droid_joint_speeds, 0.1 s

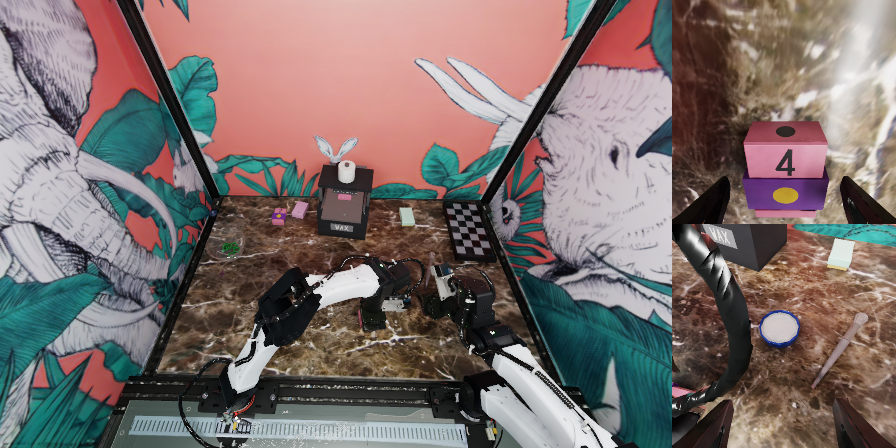R joints 14 45 22 -12 -5 -3, 265 -217 120, 77 28 -58, 35 -94 0, 70. L joints -58 124 97 -62 -1 24, 219 -48 27, 0 0 -100, -99 -13 0, 83. Camera -115 53 863, 64 1 -77, 2 -100 1

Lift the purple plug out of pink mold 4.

[0.00, 0.00, 0.00, 0.00, 0.00, 0.00, 0.27, 0.00, -0.01, 0.00, -0.01, 0.00, 0.00, 0.12]
